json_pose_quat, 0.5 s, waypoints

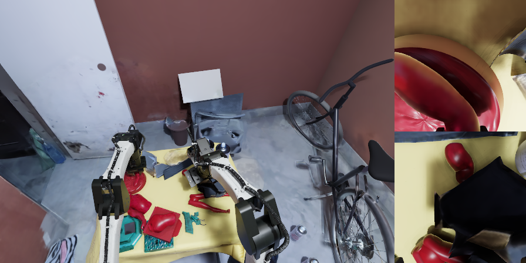R 403 -80 126, 34 20 -92, 45 -89 -3, 88. L 493 219 47, -1 10 -99, 19 -98 -11, 25. Camera -63 -48 889, 69 -4 -72, -8 -100 -2
{"right": {"position": [0.403, -0.080, 0.126], "rotation": [0.061, -0.955, -0.221, -0.190], "gripper": 0.088}, "left": {"position": [0.493, 0.219, 0.047], "rotation": [0.053, -0.994, -0.096, 0.001], "gripper": 0.025}}

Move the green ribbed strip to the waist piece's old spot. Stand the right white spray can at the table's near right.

{"right": {"position": [0.458, -0.214, 0.194], "rotation": [0.083, -0.904, -0.201, -0.369], "gripper": 0.094}, "left": {"position": [0.482, 0.210, 0.091], "rotation": [0.051, -0.992, -0.111, -0.044], "gripper": 0.042}}
